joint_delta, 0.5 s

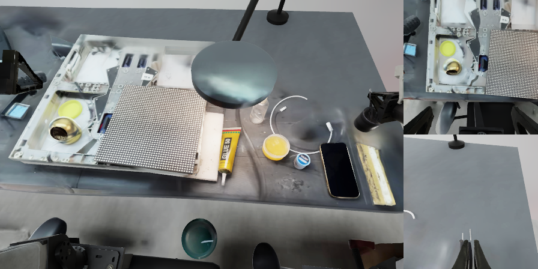R joints -26 111 57 20 -36 -22, 475 -432 79, 85 23 -47, 26 -97 -1, 9. L joints 14 77 98 -85 5 11, 271 362 303, 45 2 -89, 3 -100 -1, 93. Camera 49 9 566, 48 6 -87, 8 -100 -3

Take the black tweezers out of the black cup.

R534459707171543459491
